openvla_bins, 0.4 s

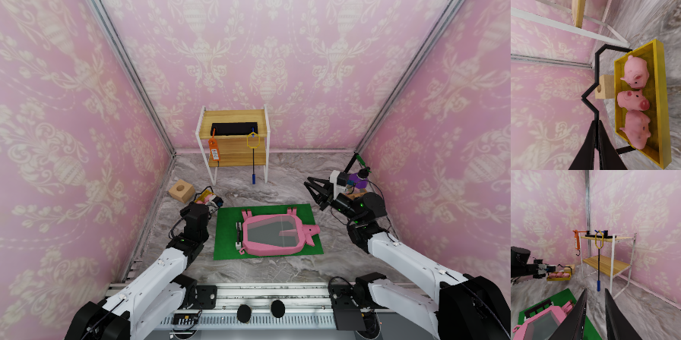R 190 44 618, -78 -55 30, 62 -60 51, 25. L -258 141 722, -42 -41 81, 33 76 56, 6. Camera 797, 0 -63 -77

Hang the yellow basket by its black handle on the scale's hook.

128 128 128 128 128 128 68 144 107 119 126 165 175 0
